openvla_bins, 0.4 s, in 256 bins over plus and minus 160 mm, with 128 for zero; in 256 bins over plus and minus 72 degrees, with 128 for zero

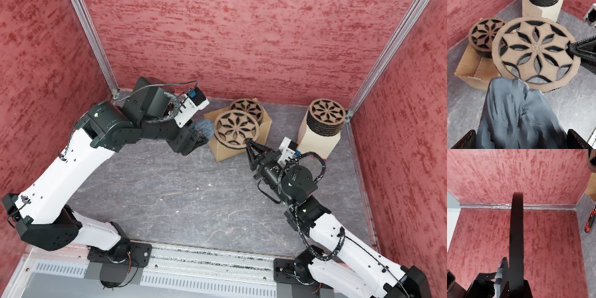R 74 -14 723, -55 -74 38, -8 50 86, 9. L -73 -46 670, 58 2 81, 59 68 -44, 74. Camera 904, 3 -56 -83

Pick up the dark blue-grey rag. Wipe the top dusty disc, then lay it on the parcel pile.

129 128 129 128 128 129 0 128 128 129 127 128 128 86
